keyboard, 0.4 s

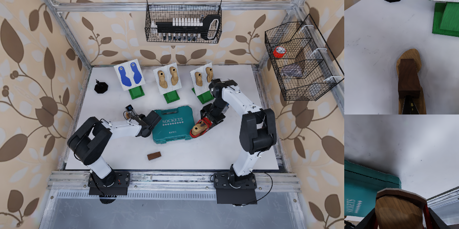R 159 836 388, -28 93 -23, 62 -1 -79, 61. L -234 884 433, -50 61 62, 80 4 60, 0. Camera 947, -2 88 47, 100 2 0

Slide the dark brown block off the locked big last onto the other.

R> x40 L> f1 s1
